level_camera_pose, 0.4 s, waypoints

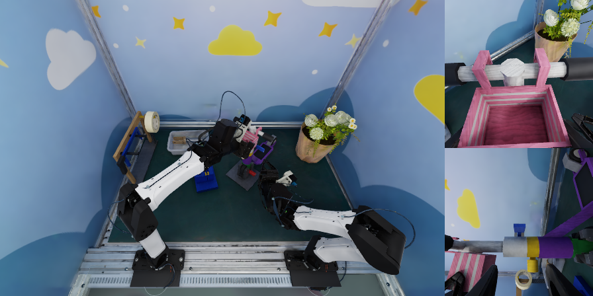R 182 648 457, -5 0 100, 0 100 0, 50. L 92 552 516, 58 46 67, 75 0 -66, 82. Camera 870, 0 76 65, 100 0 0
R546662364495500600500600500050 L523638379558546567575500434082

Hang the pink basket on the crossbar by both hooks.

R546662364496501600499600499050 L523639379559543568576500435075
